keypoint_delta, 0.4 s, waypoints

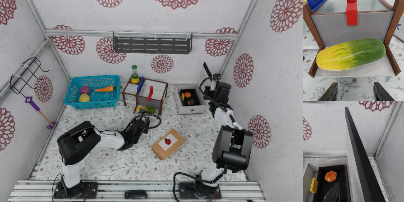R 357 647 644, 8 35 93, 100 -6 -6, 36. L -33 789 516, 26 37 89, 96 3 -29, 50. Camera 881, 1 77 64, 100 -2 0

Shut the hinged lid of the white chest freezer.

R444508487506507496483461514 L497495498495495504503498499
